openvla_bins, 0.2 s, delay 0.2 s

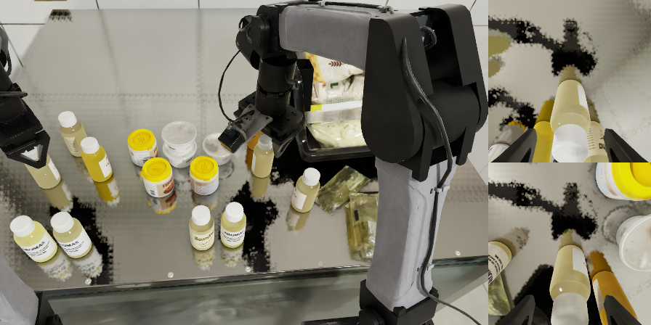R 41 -40 674, -6 65 76, -72 -55 41, 66. L -387 -21 621, -6 64 77, -68 -59 44, 65. Camera 580, 6 -64 -77

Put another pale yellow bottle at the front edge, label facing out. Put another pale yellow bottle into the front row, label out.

128 128 128 128 128 128 173 128 128 128 128 128 128 171
